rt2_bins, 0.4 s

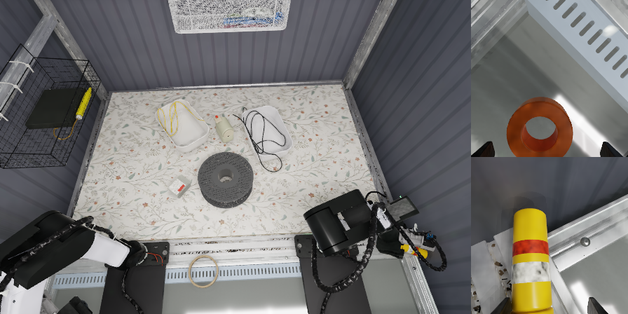R -22 -538 22, -37 -62 -69, -88 48 4, 55. L -162 462 35, 29 25 -92, 70 -72 3, 78. Camera -158 -11 871, 51 -1 -86, -5 -100 -1

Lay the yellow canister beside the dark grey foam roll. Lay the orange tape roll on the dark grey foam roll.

0 123 119 118 129 128 129 101 131 131 117 128 129 130 39
